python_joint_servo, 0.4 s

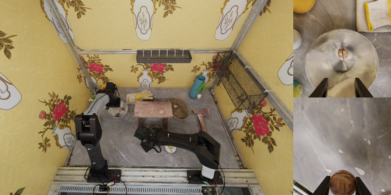R joints 65 107 76 -48 3 25, 172 38 58, 14 15 -98, 64 -77 -3, 37. L joints -3 113 97 -54 -1 -2, 457 288 120, 33 0 -94, 0 -100 1, 40. Camera -95 25 890, 63 3 -77, 1 -100 -2
right.servo_j([1.140, 1.863, 1.333, -0.845, 0.061, 0.438])
right.gripper.move(0.037)
left.servo_j([-0.050, 1.973, 1.696, -0.950, -0.011, -0.042])
left.gripper.move(0.040)

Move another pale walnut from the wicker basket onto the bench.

right.servo_j([1.157, 1.925, 1.265, -0.730, 0.093, 0.456])
right.gripper.move(0.032)
